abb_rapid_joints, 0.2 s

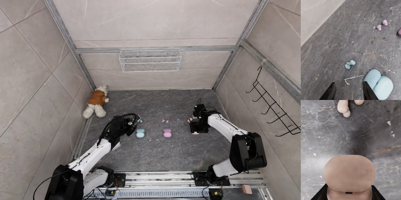R joints 9 89 57 -52 1 8, 280 -269 66, 10 0 -99, 0 -100 0, 60. L joints -18 66 32 -3 12 34, 313 160 137, 68 -46 -58, -71 -62 -34, 39. Camera -92 46 875, 63 0 -77, -1 -100 -1
T_ROB_R: MoveAbsJ [8.6,88.9,57.0,-52.2,1.5,8.1], vmax, fine, tool0;
T_ROB_R: g_MoveTo 59.5;
T_ROB_L: MoveAbsJ [-18.4,65.6,31.9,-2.8,11.8,33.7], vmax, fine, tool0;
T_ROB_L: g_MoveTo 39.4;

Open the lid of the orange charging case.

T_ROB_R: MoveAbsJ [8.5,89.1,56.3,-51.4,1.4,7.6], vmax, fine, tool0;
T_ROB_R: g_MoveTo 44.8;
T_ROB_L: MoveAbsJ [-18.3,65.7,32.0,-2.6,12.0,33.9], vmax, fine, tool0;
